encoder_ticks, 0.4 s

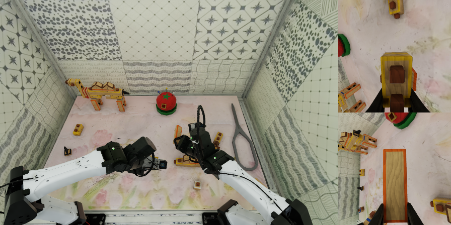R joints 32 62 42 -14 -6 56, 288 -110 175, 63 52 -57, -8 -69 -72, 31. L joints -61 83 71 -52 -18 45, 213 36 160, 44 -20 -87, -87 16 -47, 31. Camera -107 -68 869, 63 0 -77, -1 -100 0
2413,2750,2523,1890,1979,2687,31,1359,2996,2851,1452,1847,2564,31

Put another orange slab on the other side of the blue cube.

2535,2657,2495,1902,2040,2843,0,1313,2973,2837,1452,1737,2648,0
